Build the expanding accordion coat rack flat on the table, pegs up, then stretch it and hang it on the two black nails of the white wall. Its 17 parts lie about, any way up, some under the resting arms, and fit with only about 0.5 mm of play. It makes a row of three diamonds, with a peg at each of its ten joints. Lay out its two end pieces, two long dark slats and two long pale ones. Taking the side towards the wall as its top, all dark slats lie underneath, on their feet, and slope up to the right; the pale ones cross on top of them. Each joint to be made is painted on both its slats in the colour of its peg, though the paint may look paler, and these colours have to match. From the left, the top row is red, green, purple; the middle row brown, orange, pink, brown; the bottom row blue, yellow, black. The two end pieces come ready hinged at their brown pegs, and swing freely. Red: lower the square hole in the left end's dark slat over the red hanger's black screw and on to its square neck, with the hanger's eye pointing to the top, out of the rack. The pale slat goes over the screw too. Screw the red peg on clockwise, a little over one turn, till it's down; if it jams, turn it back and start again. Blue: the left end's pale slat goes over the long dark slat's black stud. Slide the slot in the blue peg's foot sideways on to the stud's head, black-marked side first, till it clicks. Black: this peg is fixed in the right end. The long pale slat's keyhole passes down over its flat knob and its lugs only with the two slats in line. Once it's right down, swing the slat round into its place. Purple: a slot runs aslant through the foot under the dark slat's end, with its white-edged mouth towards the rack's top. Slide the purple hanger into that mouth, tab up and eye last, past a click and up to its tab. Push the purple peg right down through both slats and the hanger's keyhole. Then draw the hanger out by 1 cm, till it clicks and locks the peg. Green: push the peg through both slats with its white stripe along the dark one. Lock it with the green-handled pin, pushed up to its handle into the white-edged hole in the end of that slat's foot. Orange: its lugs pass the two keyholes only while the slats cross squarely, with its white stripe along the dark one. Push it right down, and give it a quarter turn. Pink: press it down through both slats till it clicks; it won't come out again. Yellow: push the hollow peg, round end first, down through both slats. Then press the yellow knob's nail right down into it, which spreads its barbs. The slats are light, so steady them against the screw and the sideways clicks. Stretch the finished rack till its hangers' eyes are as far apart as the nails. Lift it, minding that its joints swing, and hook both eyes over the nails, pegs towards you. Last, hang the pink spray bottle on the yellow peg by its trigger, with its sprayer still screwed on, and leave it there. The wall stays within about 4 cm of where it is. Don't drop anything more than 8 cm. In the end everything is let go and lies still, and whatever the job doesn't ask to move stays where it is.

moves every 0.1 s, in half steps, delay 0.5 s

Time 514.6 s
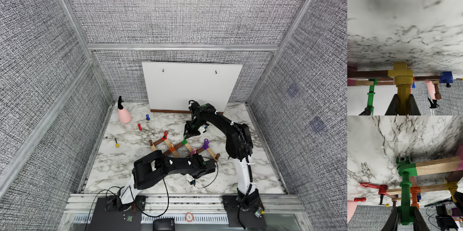C551 R523699365449583479533497406019 L516708335464573558412495452014

hold
R501504498
R501504498
R502504500
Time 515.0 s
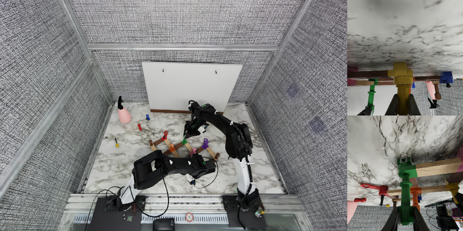C551 R523700365448583479533497406019 L516708335464573558412495452014

R502504500
R502504500
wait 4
R501506498
R501508498
R501512498
R502510500
R503506497
R503506497
R501506498
R501506498
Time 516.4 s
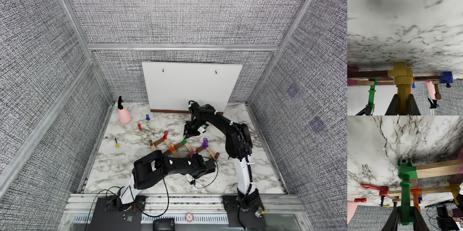C551 R523701366448583480533498406019 L516708335465573558412495452014

R501506498
R501506498
R501506498
R501506498
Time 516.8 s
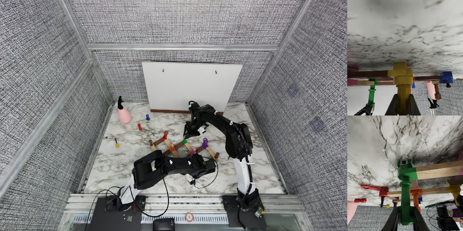C551 R523701366448583480533498406019 L516708335465573558412495452014

R501506498
R501504498
R501504498
R501506498
R501506498
R501510498
R501512498
R501516498
R501520498
R501524498
R501528498
R500528498
R500526498497498495490
R500526498497498495490
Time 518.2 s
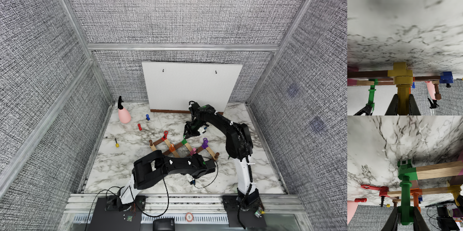C551 R523701366447583480533498406019 L516708335465573558412495452014

R500526498497498495490
R500526498497498495490
R500526498497498495490
R500526498497498495490
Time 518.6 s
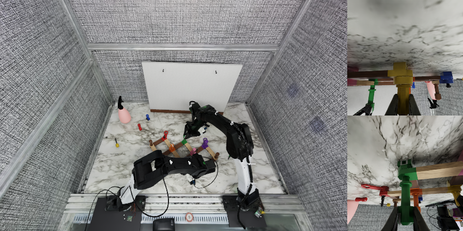C551 R523701366446582480533499406019 L516708335465573558412495452014

R500526498497498495490
R500526498497498495490
R500526498497498495490
R500526498497498495490
R500526498497498495490
R500526498497498495490
R500520498497498495490
R500516498497498495490
R499512496497498495490
R499510496
R499510494
R499510494
R499510494
R499510494
R499510494
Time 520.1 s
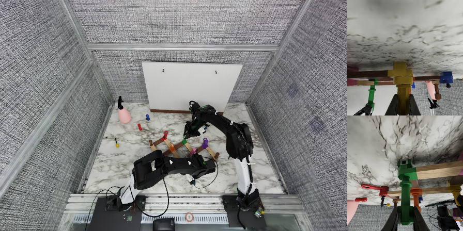C551 R523701366447582480533498406019 L516708335465573558412495452014

R499510494
R499510494
R499510494
R499510494
R499510494
R499510494
R499510494
R499510494
R499510494
R499510494
R499510494497500497522 L500502498500500500531
R499510494497500497522 L500502498500500500531
R500508492497500497516 L498498500503502503522
R507490486 L490486511510502508500
R509480487 L487482514513504509500
